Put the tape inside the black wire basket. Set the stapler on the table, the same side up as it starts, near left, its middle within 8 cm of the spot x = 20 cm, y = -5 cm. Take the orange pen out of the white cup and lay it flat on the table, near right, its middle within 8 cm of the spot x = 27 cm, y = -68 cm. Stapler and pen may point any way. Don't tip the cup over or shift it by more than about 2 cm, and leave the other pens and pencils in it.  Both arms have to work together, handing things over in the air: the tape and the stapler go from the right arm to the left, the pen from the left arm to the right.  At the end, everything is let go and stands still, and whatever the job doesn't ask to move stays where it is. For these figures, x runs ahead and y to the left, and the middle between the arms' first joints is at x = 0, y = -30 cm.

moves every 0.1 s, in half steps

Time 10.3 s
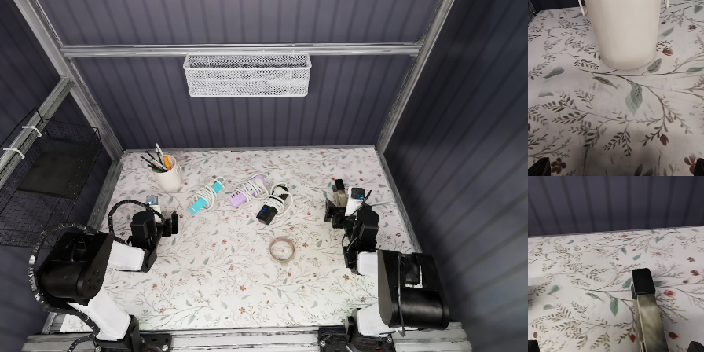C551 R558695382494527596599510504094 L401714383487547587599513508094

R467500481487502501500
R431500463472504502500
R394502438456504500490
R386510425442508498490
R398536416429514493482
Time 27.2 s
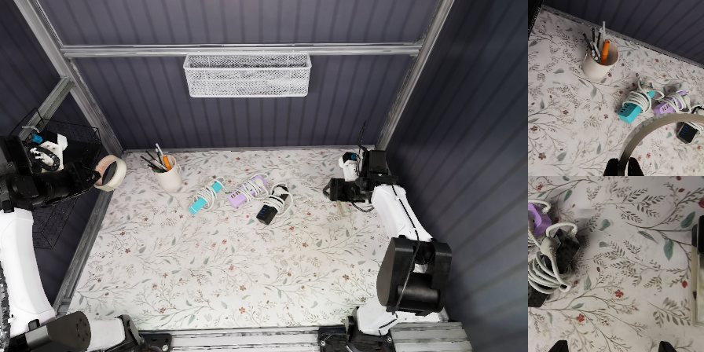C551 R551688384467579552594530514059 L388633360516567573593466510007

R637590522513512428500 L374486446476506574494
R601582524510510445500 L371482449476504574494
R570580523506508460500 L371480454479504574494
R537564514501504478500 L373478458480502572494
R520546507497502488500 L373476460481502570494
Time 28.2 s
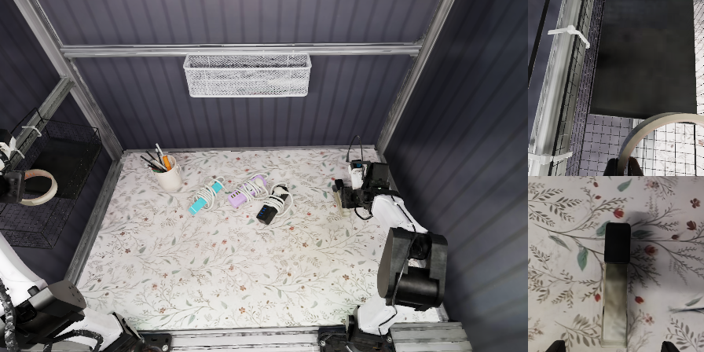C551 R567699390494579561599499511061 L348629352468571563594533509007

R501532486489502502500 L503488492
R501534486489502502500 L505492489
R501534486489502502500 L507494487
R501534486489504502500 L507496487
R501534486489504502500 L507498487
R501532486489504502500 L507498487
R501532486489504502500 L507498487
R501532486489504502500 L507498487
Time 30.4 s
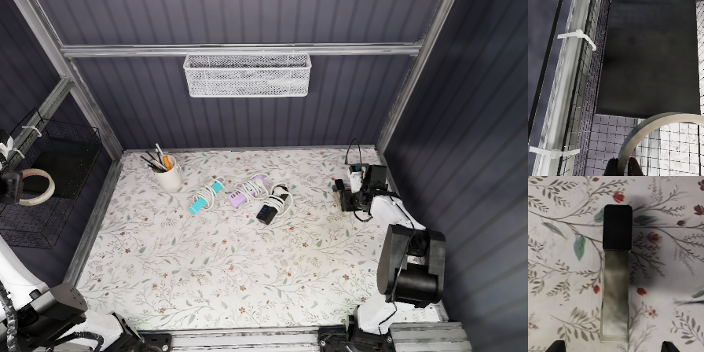C551 R568703388495582558599500510061 L348627351467569564593535510007

L504502498
L504502498
L506502499
L506502499
R500506503 L498518496495500496494
R501514506 L492534494492498497494
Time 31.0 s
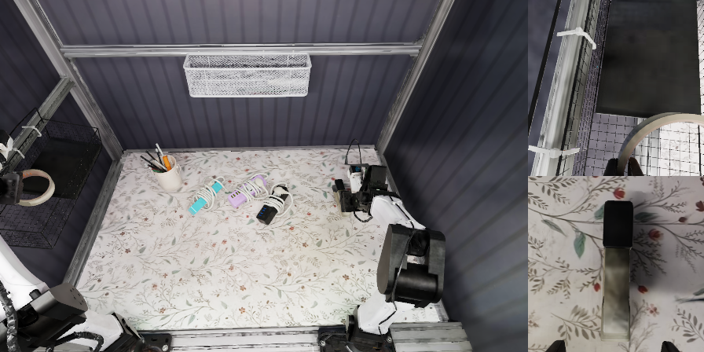C551 R568704387494582557600500510061 L348629351467570563593535510007

R500534510503502500500 L484552491485496497494
R499552514503504500500 L477562491484494498494
R498564516503506500500 L472562495482492502494
R498566520504506498500 L471564496482492502494
R500554524507506497500 L472554497485492504494
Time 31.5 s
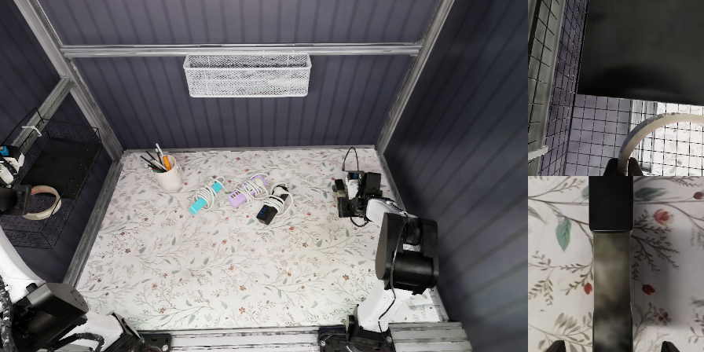C551 R568716388496584554600501506061 L345642349468579553594532510007

R499544526510504497500 L476550500486494505494
R497536525511502498500 L477544501491496506494
R496530519510500497500 L482534502495498506494
R496522516510500497500 L486520502498498506494
R495514514508500499500 L489506502501500506494
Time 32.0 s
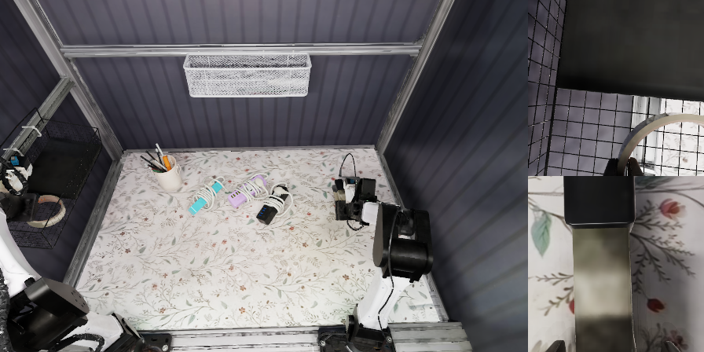C551 R569724390497583555600501504061 L342651349467581548594532509007

R495506511507498497460 L493500500501500506522
R494502508506498499460 L494502498499498504522
R494500505504498498460 L495502496499498502516
R495500504504498498469 L497500498
R495500504504498498469
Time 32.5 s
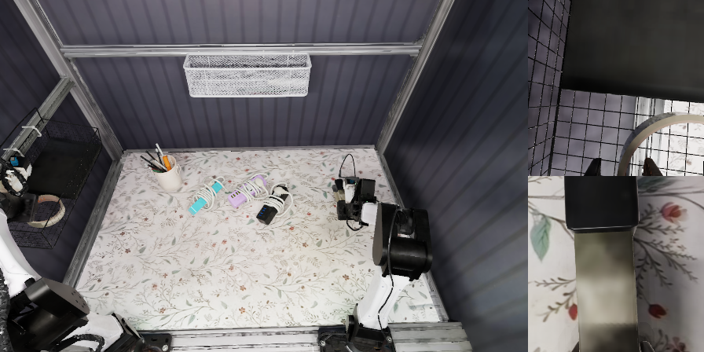C551 R568724391497583556600501504033 L341652349466581548594533510028

R495500504504498498469
R495478504 L502484497503500502500
R495456504 L507468497505502504500
R482424497507498497490 L516432499514504505500
R471392492507496497490 L526398499521508505500
R446372483515494496490 L542386503524510500500
R426360483526494494490 L555394503522510494500
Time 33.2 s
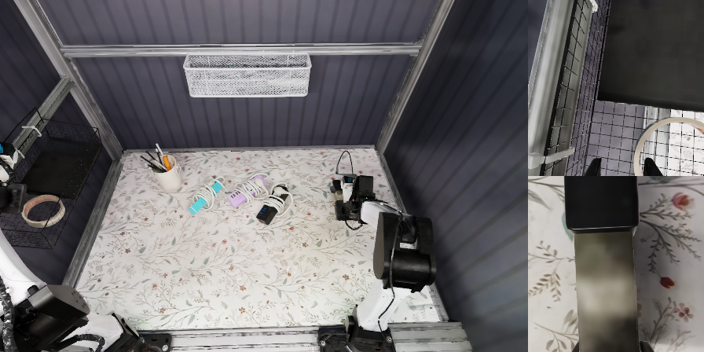C551 R563716386497585553600500506033 L343635350462572558592538512028

R399366472532494493490 L585436512515504476500
R383388453532494493490 L607474523509498460500
R377410441529494494490 L637520539500492438500
R380418441529496494490 L650544541495484428500
R387420445530496492490 L656552541492476423500
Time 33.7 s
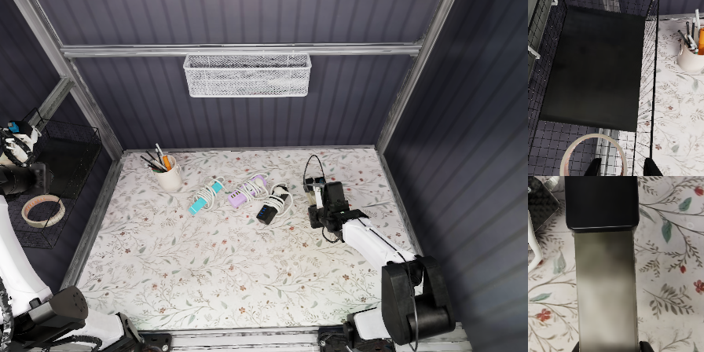C551 R536700373493578562598494519033 L367629357481574565598515512028

R390418451531496491490 L654552537489468423500
R392424454530492489490 L644554532485464425500
R392432454527490490490 L640560532479462426500
R394436458525486489490 L632566526474462430505
R390432465527482490490 L626570520469464433505
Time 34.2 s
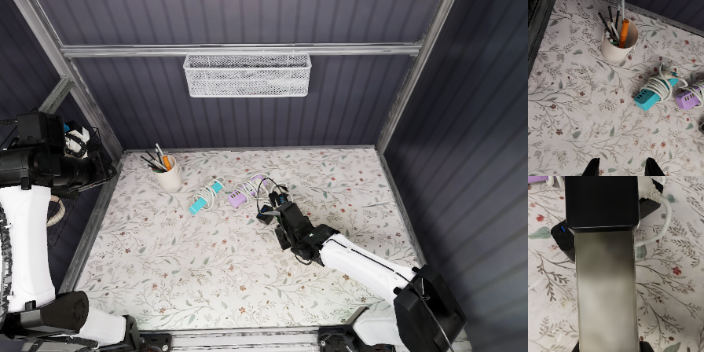C551 R510696358489576564591482536033 L399637363507581558594474524031

R384434473526476491490 L619574509463466439508
R378446474523472489490 L615574504460468442505
R379458472516468484490 L612578495453472446510
R376464470514464483490 L610584483446476449508
R382464472513462485490 L603590470438480453514
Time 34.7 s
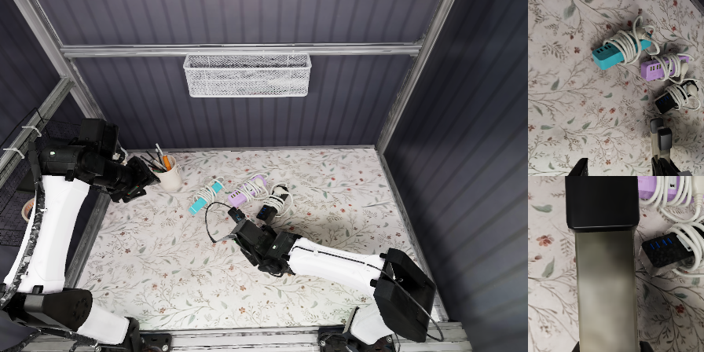C551 R485695348482577561575471559033 L421650363528588539577456546047

R391466473513462485490 L600598456432484454510
R410466482513470489490 L599600448428486456514
R425466488513474492490 L603598443426488456509
R448464497512484497490 L589584455440492464507
R463462503512490501490 L575572468454494472500
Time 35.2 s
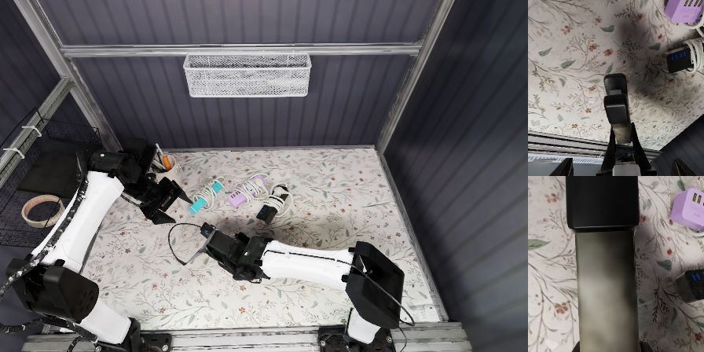C551 R471696342479580557559464572033 L437669355547588507563461567065

R474460509513494507490 L548542481471494482500
R479460512513498509490 L530520489484496488500
R481460513513498509490 L517508493487498493500
R481460513513500509490 L513508489488498496500
R481460513512500511490 L509510487487500498500
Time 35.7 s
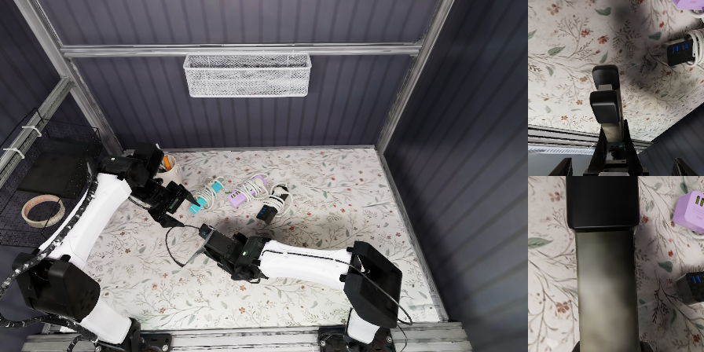C551 R470696341479580557557463573033 L441671355552585504559460570065

R481460513512500511490 L508510486487500498500
R479460512512500511490 L509512484487500498500
R479460512512500511490 L509512484486500499500
R479460512512500511490 L506512485486500499500
R479458512512500511490 L507512483486502499500
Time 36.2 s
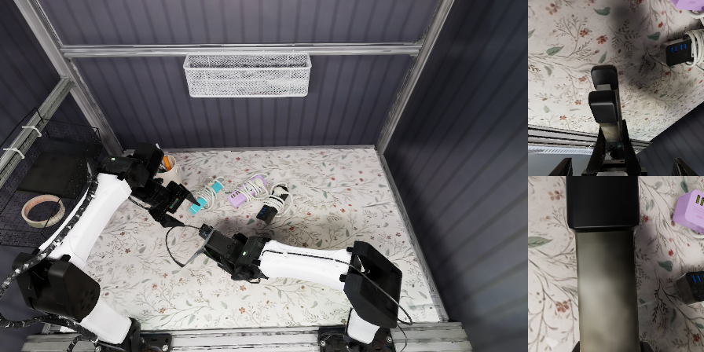C551 R470696341479580556557463573033 L441671355552585504559460570065

R479458512512500511490 L507512483487502501500
R482462512512500511490 L507512483487502501500
R485468511511500508490 L507512483486502499500
R486468512511500508490 L506512485486500499500
R486468512511500508490 L506512485486500499500
R485468511511500508490 L506512485486500499500
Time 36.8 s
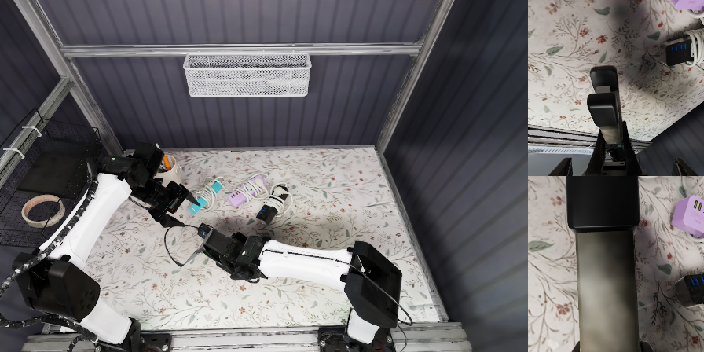C551 R470695342478579557557463573033 L441671355552585504559460570065

R486468512511500508490 L506512485487502501500
R486468512510502510490 L506512485487502501500
R486468512510502510490 L506510485488502499500
R486468512510502510490 L506508485488500499500
R486468512510502510490 L506508485488500499500
R486468512510502510490 L504508484488502499500
R486470509510502510490 L504508484488502499500
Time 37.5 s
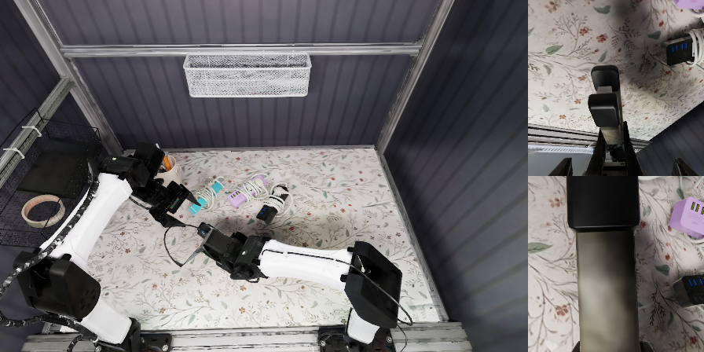C551 R469694342478579558557462573033 L442671355553585504559460571065

R487472508509500509490 L504508484490502500500
R491478506507500507490 L503508485490502500500
R495482504504500505490 L503510485489502502500
R495484504504500505490 L503510485489502502500
R495484504504500505490 L503510485489502502500
R496484502504500505490 L503508485490500500500
R496484502504500505490 L503508485490502500500
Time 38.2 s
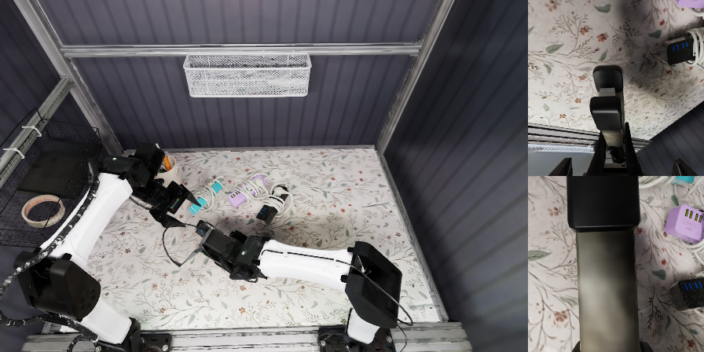C551 R469693343477577559558462572033 L442672354553585503559461571065

R496486502504500505490 L504508488490500500500
R496486502504500505490 L504508488492500501500
R496486502504500505490 L503508490492500501500
R496486502 L503506490493500500500
R496486502 L501506491493500500500
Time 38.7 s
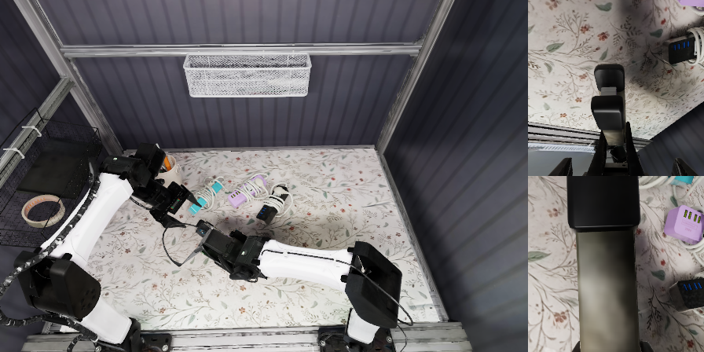C551 R468693343477577560558462572033 L442672354553585503559461571065

R496486502 L501506491493500500500
R497488500 L501506491493500500500
R498490499 L501506491493500500500
R500490500 L501506491493500500500
R500490500 L501506491493500500500
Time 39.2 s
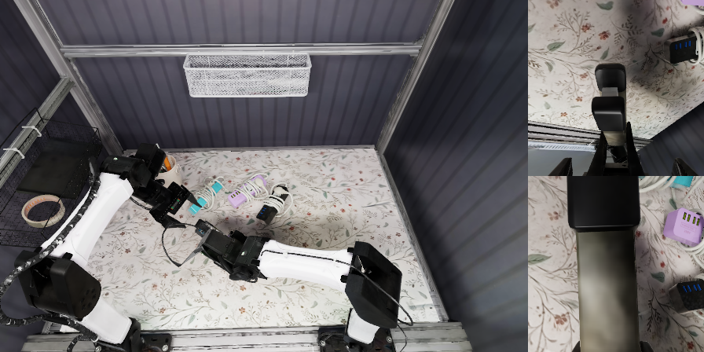C551 R468692343477576560559461571033 L442672354553585502559462571065

R500490500 L500506493
R500490500 L502504494
R500490500 L501502496
R500490500 L501502496
R500490500 L505512496
R500490500 L511522495497496500500
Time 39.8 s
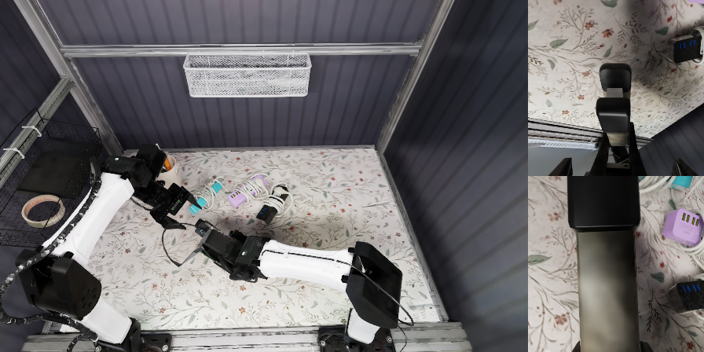C551 R468692343476576561559462571033 L442673353553585499559464573065

R500494500 L521540498497494498500
L526542501500492497500
L521528508505492496500
L519516514511492495500
L518508516511492495500
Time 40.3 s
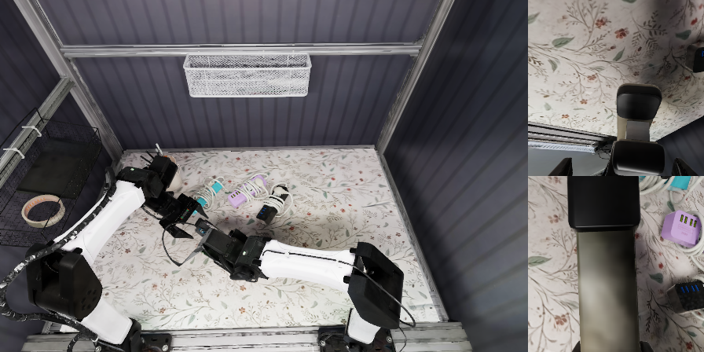C551 R468691343476576561559462571033 L446683351553585496556469577065

L518506513511494495500
L515498511511496495500
L512498511510496497500
L511498508510498497500
L511500508510498497500
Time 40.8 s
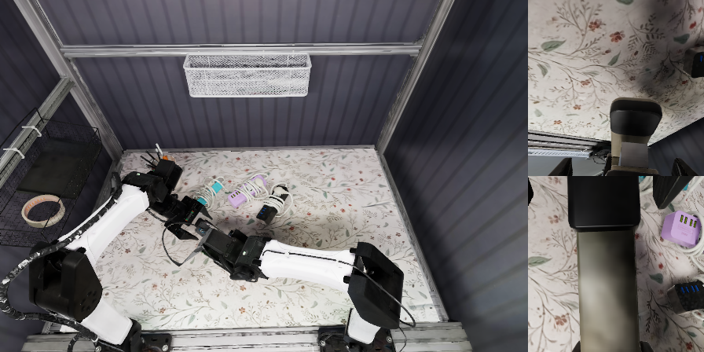C551 R468691343476576561559462571033 L448687352553585498554468577065

L511500505508498499500
L510498507508498499500
L507498507508498499500
L504496508508498499500
L501494506508500499500
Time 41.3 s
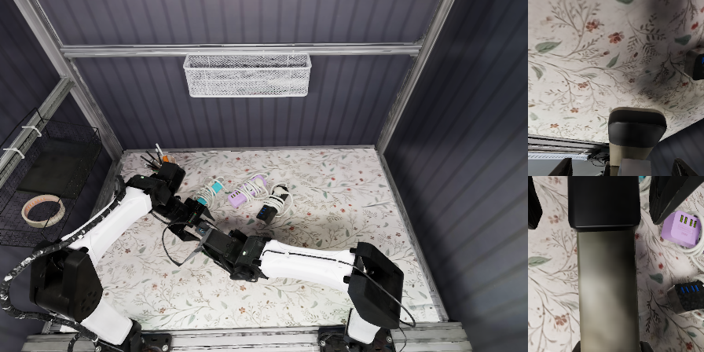C551 R468691343476576561559462571033 L450689352554584498554467578065

L501490506508500499500
L502488504508500499500
L500488503507500500500
L500488503507500500500
L500488503506500499500
L500488503506500499500
L500488503507500500500
L500488503507500500500
L500488503507500500500
L499488504506500499500
L499488504506500499500
L499488504506500499500
L499488504506500499500
L499488504506500499500
L499490504506500499500
L499490504506500499500
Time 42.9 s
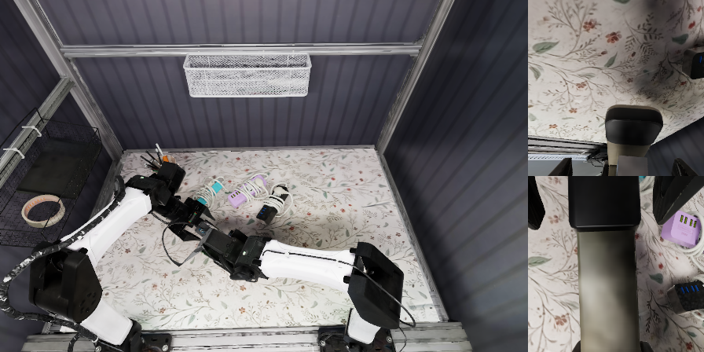C551 R468691343476576561559462571033 L450688352554584499554466577065

L499492504
L499496504
L499496504
L499496504
L499496504
L499496504
L499496504
L500496503503500500460
L500498503503500500460
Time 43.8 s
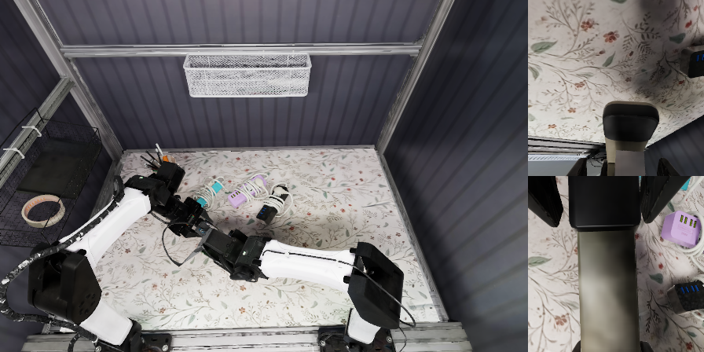C551 R468691343476576561559462571033 L450688353554584501554465577038

L500498503502500501460
L498500499500500500471
L498500499500500500472
L498500499500500500472
R502500501500500500525
R502500501500500500525
